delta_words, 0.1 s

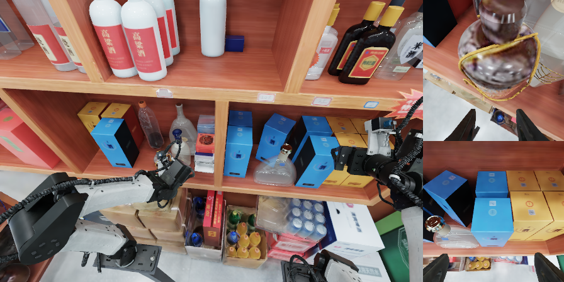R 408 418 338, 10 54 84, 99 -1 -11, 94. L -187 655 414, -26 65 71, 94 1 33, 46. Camera 734, 0 73 68, 100 0 0

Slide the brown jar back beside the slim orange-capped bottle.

R right 0 L left 13 down 4 away 30 tipaway 5 cw 2 tipleft 2 close 1
